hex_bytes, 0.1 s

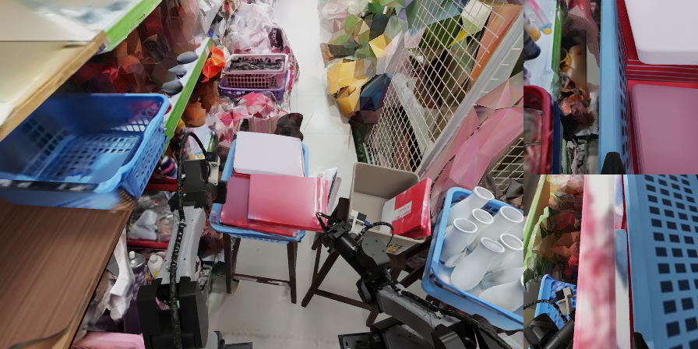R 151 691 404, -57 1 82, 0 100 -2, 34. L -165 664 513, 9 68 73, 99 1 -14, 0. Camera 1603, -2 76 65, 100 3 0

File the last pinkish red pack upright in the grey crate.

7FF8187FE7F3807809FFF7D08098127FB7DD7F7FFF
